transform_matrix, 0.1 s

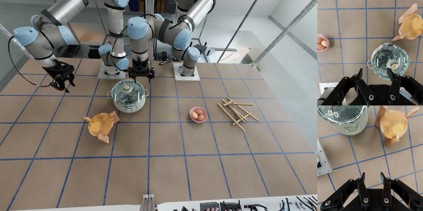R 406 -508 222, 10 -1 -99, 96 -25 10, 56. L 398 -47 285, 0 -1 -100, 0 -100 1, 81. Camera 870 11 807, -50 6 -86, 3 100 6
right matrix: 0.254 0.962 0.104 0.406 0.967 -0.255 -0.008 -0.508 0.019 0.103 -0.994 0.222; gripper: 0.056
left matrix: 1.000 -0.001 0.005 0.398 -0.001 -1.000 -0.009 -0.047 0.005 0.009 -1.000 0.285; gripper: 0.081

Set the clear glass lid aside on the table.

right matrix: 0.259 0.961 0.097 0.401 0.966 -0.257 -0.035 -0.510 -0.009 0.103 -0.995 0.225
left matrix: 1.000 -0.001 0.003 0.369 -0.001 -1.000 -0.001 -0.140 0.003 0.001 -1.000 0.253; gripper: 0.071
